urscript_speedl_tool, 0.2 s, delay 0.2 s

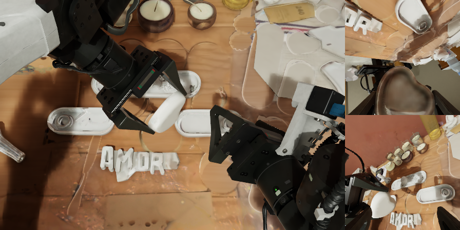R 95 409 201, -32 32 89, 78 62 5, 89. L -15 443 240, 63 75 -20, 64 -35 68, 74. Camera 625, 0 89 46, 100 0 0

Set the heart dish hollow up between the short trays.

speedl(in_tool([0.071, 0.088, 0.035, -0.68, 0.13, -0.07]), a=5) # right
rq_move(12) # right
speedl(in_tool([0.048, 0.005, 0.032, 0.34, 0.61, -0.13]), a=5) # left
rq_move(102) # left
